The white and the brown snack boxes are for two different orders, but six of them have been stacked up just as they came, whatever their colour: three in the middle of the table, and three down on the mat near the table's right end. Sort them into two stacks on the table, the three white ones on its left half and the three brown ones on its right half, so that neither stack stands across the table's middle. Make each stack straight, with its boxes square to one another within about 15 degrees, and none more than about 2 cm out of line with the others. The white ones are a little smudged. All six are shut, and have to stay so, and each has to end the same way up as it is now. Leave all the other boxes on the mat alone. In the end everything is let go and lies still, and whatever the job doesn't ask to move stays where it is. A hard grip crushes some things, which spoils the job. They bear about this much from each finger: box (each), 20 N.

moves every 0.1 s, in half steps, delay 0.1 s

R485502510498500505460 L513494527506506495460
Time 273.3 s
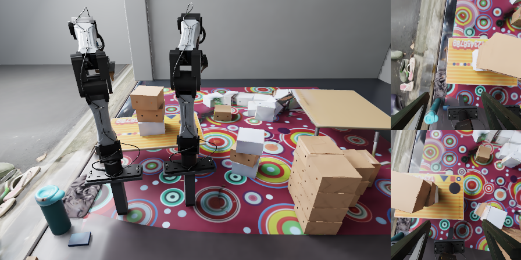C530 R498580519495587549599498514093 L404583503495590544599499513092

R470504517497500513460 L529490553513510487460
R460508527496502518460 L541492573523518484460
R450506530497504521460 L555492580530526480460
R448512526496504524460 L562498565530528480460
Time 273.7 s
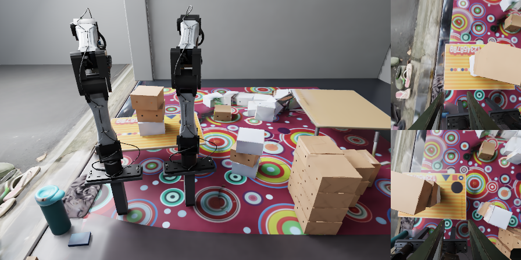C530 R495582521491589545599503513033 L406583511500586551600496508032

R449520523496506524478 L565508550528530479478
R446528518495506525500 L562516543526530480500
R443536515493506526500 L561516537526532480500
R439534513495506525500 L558518531526534480500
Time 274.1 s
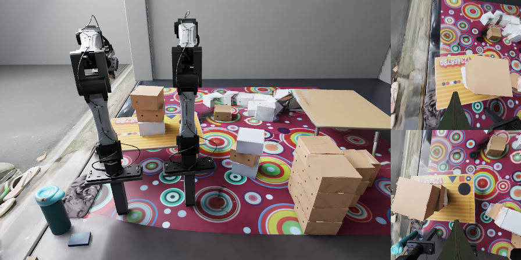C530 R488586524484588544599513511000 L413587523514577562599487494000

R437530509495506525500 L555520529524534481500
R436530503495506525500 L552524523524536481500
R440526501496506524500 L548522516522534482500
R450518498497506521500 L540518509517530485500
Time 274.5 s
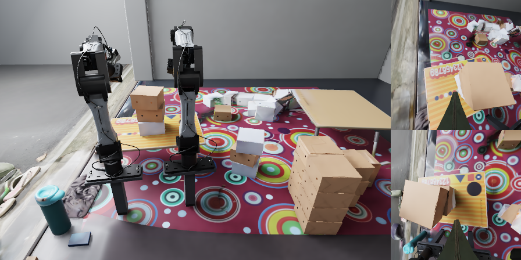C530 R479593526476588541597523508000 L418593529529567568596481479000

R456510497498506519500 L536510504513526487500
R462504496501504515500 L530504505513522489500
R465502497501504515500 L522508504511518490500
R471498496502504513500 L518510504509516491500
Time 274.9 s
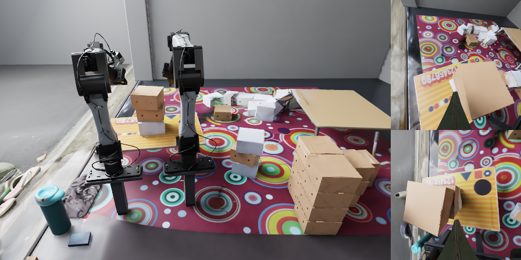C530 R474598527471587539595529505000 L423596531539561569592478467000

R474496497504502512500 L515510504507514492500
R474494497504502512500 L513508503507514492500
R474494497504500512500 L511508504505512493500
R475494499503500510500 L511508504506512495500
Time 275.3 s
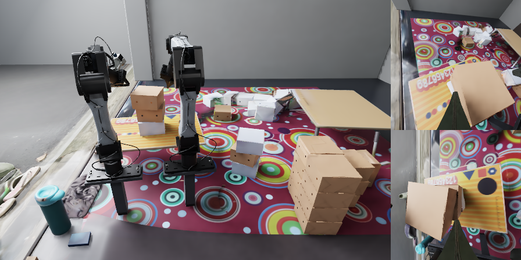C530 R471600527469587539594533503000 L425598531545558568589476461000

R480492496503500510500 L509506504506510495500
R485490496504500507500 L507502501504508496500
R487490497504500507500 L504500500503506496500
R488488499504498504500 L504500498503504496500
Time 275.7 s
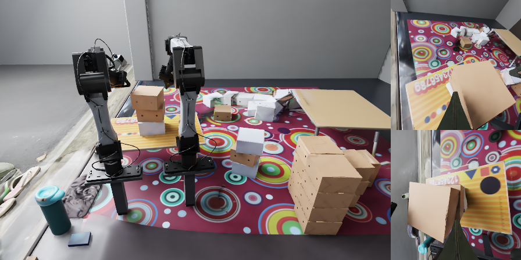C530 R469601527467586539594535502000 L426599532547556568588476458000

R490486498504498504500
R490486498504498504500
R490486498504498504500
R495488498
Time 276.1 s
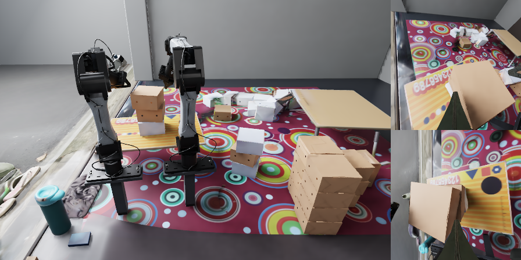C530 R468600527466586539593536502000 L426599532549555568587475457000

R497492499
R500496500
hold
hold
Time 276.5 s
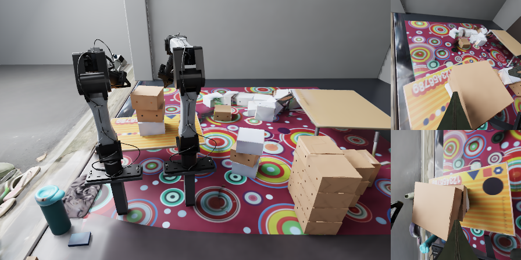C530 R468599527465585540593537503000 L426599532550554568587475457000

R498522501502504499500 L499530503498502501500
R495546503503506496500 L499560503496504500500
R498548496497506495500 L500558500493504499500
R498564496495506494500 L508564498493502499500
R496572502497506495500 L515562499497500499500
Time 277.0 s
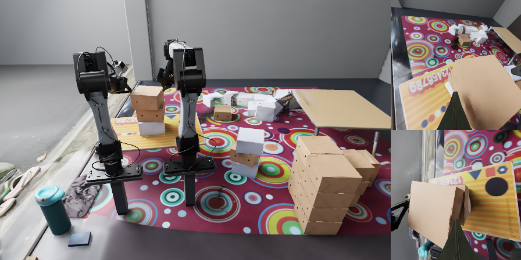C530 R466604527464583542592538504000 L426607532551556566586474456000

R500562496495506494500 L516552496
R497556495493504495500 L521544492495498498500
R491550504496504496500 L527534496
R485546501494502496500 L532520493499500498500
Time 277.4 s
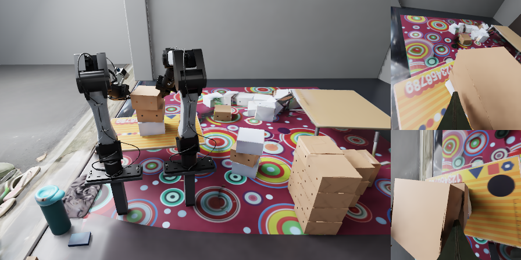C530 R464612527464583542592538503000 L427615532551555566586475455000

R481540498492500497500 L533500490499502498500
R479528499491498500500 L536484491502504495500
R471520496491494504500 L545476487504510494500
R459506494491488509500 L556466483504516489500
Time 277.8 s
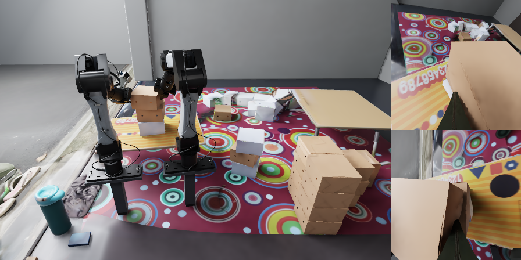C530 R462615528465583543593537502000 L430618531551555566586474456000

R447492493494484514500 L569454481505524484500
R447460493494482514500 L565420483508524485500
R448428495496482513500 L566386485508524485500
R445432498499482516500 L564388490513524487500
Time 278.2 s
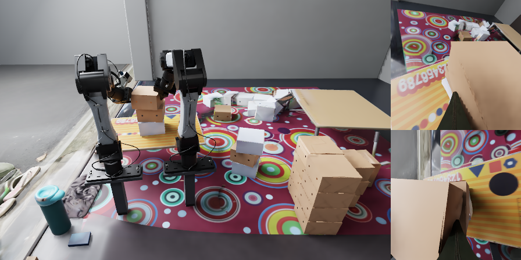C530 R462613527467585541593536501000 L430617530550557565586473457000

R445452503503484519500 L563406496518524487500
R448480495497484517500 L565438487513524485500
R449486492495484516500 L568448484508524485500
R449486492496482515500 L568448484508524485500
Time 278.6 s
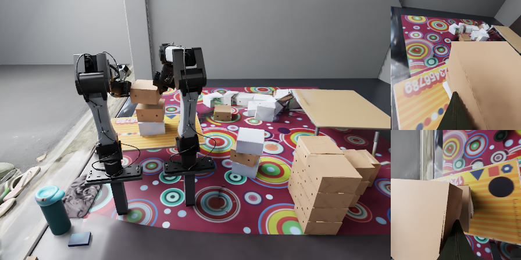C530 R462608528466584543593537502000 L430610532549556567587475457000

R449486492496482515500 L568448484510524484500
R449486492496482515500 L566448485510524484500
R449486492496482515500 L566448485510526484500
R475482504495490516500 L590448502505534484500
R501480515495498516500 L614450521503542483500
R500480518495498516500 L612452522504540480500
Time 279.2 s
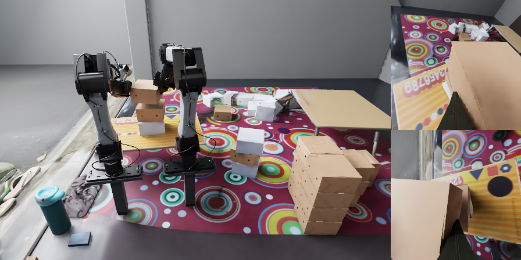C530 R464607529467584543593536499000 L431610533550557565586475455000

R499482516496496518500 L616456518502540481500
R502478517496496520500 L624454516502542481500
R513474522498498519500 L640448521504546482500
R494478514498490519500 L615454507503538483500
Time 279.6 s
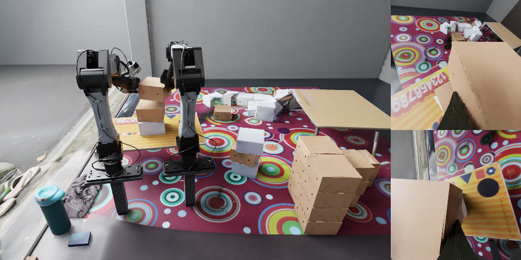C530 R473606532472584546592537489000 L441608540558557559580475446000

R492482515498490519500 L617458502502538481500
R496482520501492520500 L627458504502540481500
R510482524501496520500 L646460510500546482500
R492482520501490520500 L624460498500540482500
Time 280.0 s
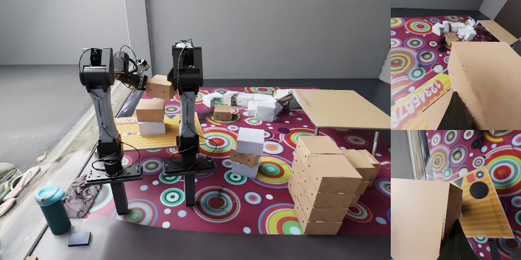C530 R481605534476584548591537481000 L451608545563556553575475439000

R494486523503490519500 L625462496502542481500
R503488528503494519500 L633462494502546481500
R512488532504498516500 L644464497502550481500
R518500536503502514500 L644470497502550481500
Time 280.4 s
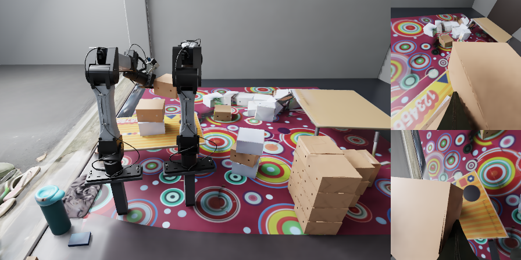C530 R490605537479585549588538472000 L461608551568556547569474432000

R522508540502504513500 L645474499502550481500
R513510536502502513500 L632474492502546481500
R513528534499506512500 L628484492500544482500
R513540536498508510500 L625490496500546482500
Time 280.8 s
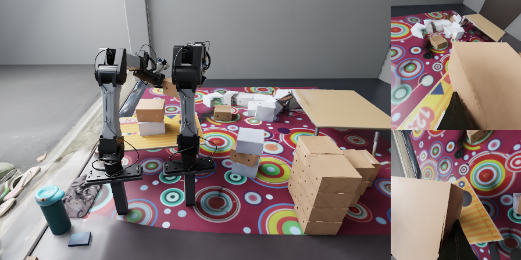C530 R499608540485585551585537464000 L472611557573556539560474425000

R507546528495508512500 L617492488500542482500
R498564523492508511500 L613510488498544483500
R494570528495508512500 L608516493500544482500
R487558524495506512500 L600504486502540481500
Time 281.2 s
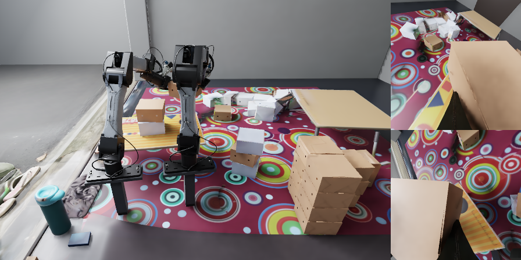C530 R505613545491584554582537457000 L479616564577556532553473420000

R470568521493506513500 L593516480500542482500
R457574526496506513500 L589522485499544480500
R453562521496502513500 L583510479499542480500
R441572512495502516500 L572524473498542479500
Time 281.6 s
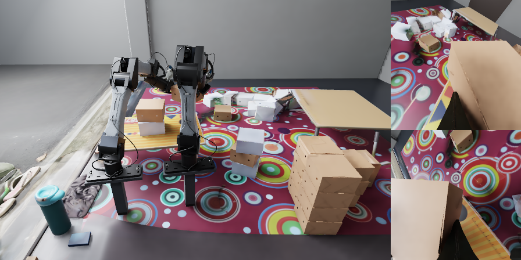C530 R507621548496584554578536449000 L482625569579555525546473415000

R434572515499504516500 L559524475500542478500
R436562514501502515500 L558514473500538478500
R433566500498506514500 L555526462498540479500
R433568491499512512500 L552530456501540479500
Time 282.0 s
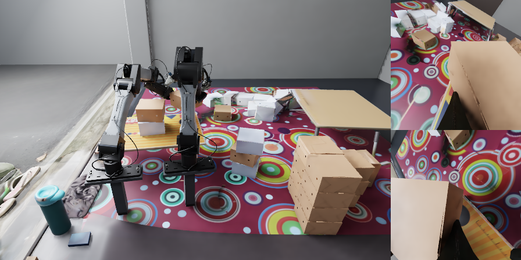C530 R503631549499584555574537444000 L481635571581555518539471412000

R438552493499508512500 L555516457501538479500
R442548491499508512500 L553518449500534478500
R449544496501506511500 L554514446500532478500
R451544496501504511500 L550514444496530479500
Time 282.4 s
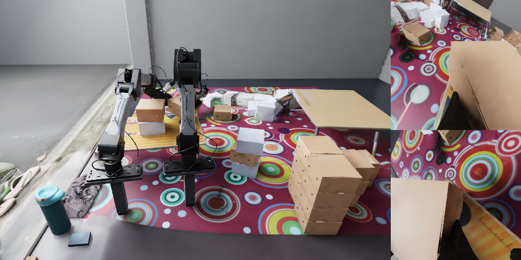C530 R499640546504584554569537438000 L478643570582556512532472409000

R457542499500500509500 L554522446492526479500
R465540502500496509500 L556526447490522480500
R470534506500494509500 L558524451488518481500
R469526509500492509500 L557518453488516481500
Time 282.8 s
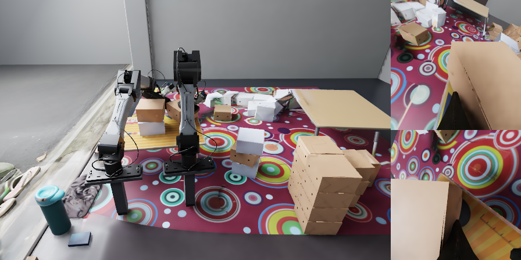C530 R497646544506584554566537435000 L477648569583555509527474407000

R470520511502492508500 L556514456487516484500
R470518511502492508500 L554514455486516485500
R470518511501492506500 L553514458487516484500
R470518511501492506500 L553516458487514484500
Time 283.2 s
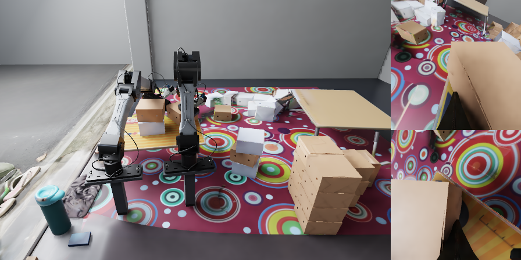C530 R497649543506584553566537434000 L477651568583555509527474407000

R470518513501492506500 L551516459487514484500
R470512513504492507500 L552510456486514485500
R470510513502492508500 L553504458486514485500
R471510510501492506500 L553504458486514485500
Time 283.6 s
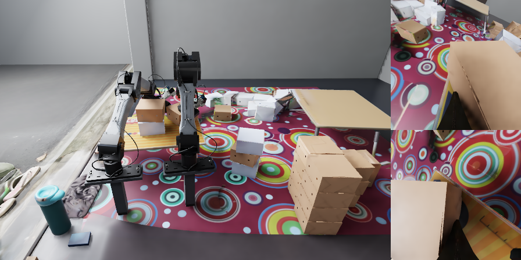C530 R497650543507584553566537434000 L476652568583554509527475407000

R471508510501490506500 L553504458486514485500
R471508510501490506500 L554504460486514485500
R471508510501490506500 L553504458486514485500
R471508510501490506500 L555504459486514485500
R471508510501490506500 L553504458486514485500
R473510509501494506500 L557500462488516486500
R475510508500496504500 L560494468491516487500
R491512496498500501500 L544494485496512493500
R508516485496504496500 L527492500501508497500
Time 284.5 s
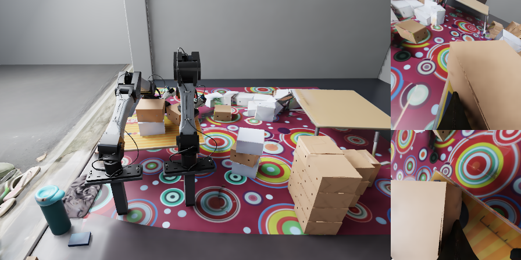C530 R497650543507584554565537434000 L476653568584554509526474407000

R520514472493504495500 L515490513503506501500
R530510462492504493500 L504488525505504502500
R530472476497502495500 L498470528505502502500
R528438488502502495500 L496450524
